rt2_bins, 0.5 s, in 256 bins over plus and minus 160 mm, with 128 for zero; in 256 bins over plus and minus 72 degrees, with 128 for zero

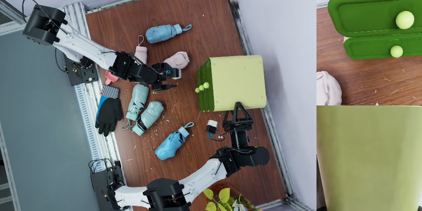R 549 -75 197, 16 98 -10, 4 10 99, 74. L 365 102 127, 82 -18 -55, -25 -97 -5, 54. Camera 269 -38 915, 1 6 -100, 97 -25 -1

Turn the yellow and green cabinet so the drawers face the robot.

0 128 128 113 126 134 127 156 128 108 128 127 123 126 99
